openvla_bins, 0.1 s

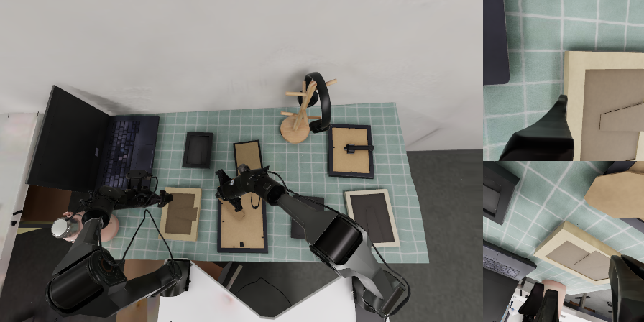R -76 115 806, -53 29 80, 47 88 -1, 0. L -290 129 829, 36 10 93, 93 -1 -36, 79. Camera 893, -9 -27 -96

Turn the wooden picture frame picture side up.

123 133 132 123 128 130 0 128 131 130 126 130 127 201
